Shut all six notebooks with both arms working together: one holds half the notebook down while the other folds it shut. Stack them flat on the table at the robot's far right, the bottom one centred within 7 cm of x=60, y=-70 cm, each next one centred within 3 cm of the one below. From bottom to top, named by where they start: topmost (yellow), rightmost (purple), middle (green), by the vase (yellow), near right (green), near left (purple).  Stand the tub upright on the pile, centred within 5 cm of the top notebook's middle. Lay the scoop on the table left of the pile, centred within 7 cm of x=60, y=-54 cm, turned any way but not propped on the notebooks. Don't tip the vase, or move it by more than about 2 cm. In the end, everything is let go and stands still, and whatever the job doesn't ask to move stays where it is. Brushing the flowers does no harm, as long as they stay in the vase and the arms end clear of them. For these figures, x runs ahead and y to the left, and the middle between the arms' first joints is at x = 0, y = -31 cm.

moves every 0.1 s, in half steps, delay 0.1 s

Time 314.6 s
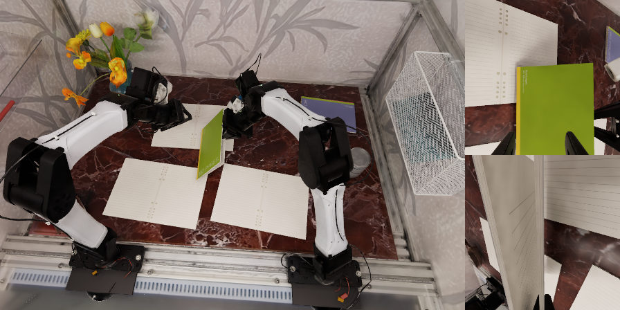C557 R493685386439579500579561498002 L466673393549576543584446498043

R565438520508532508500 L445562491472536528500
R565454516508530506500 L455548489475532521500
R570462528512534507500 L449548487475532521508
R568472536517538509500 L445548487473532524508
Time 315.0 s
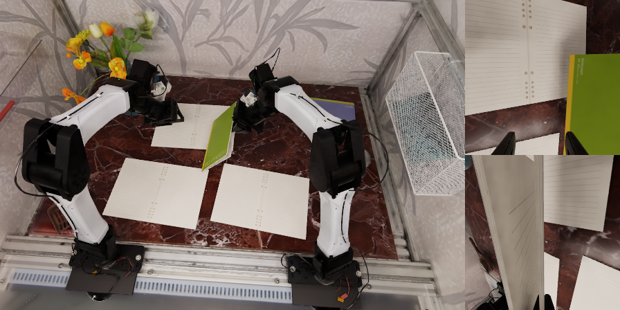C557 R502679389437578508577563488002 L459680397543586529590457493045

R556482527514532507500 L453540489477528519500
R564480534516536507500 L445548491473528524500
R569474546523540509500 L439552488472530528500
R558476539520534507500 L447542489475524523500
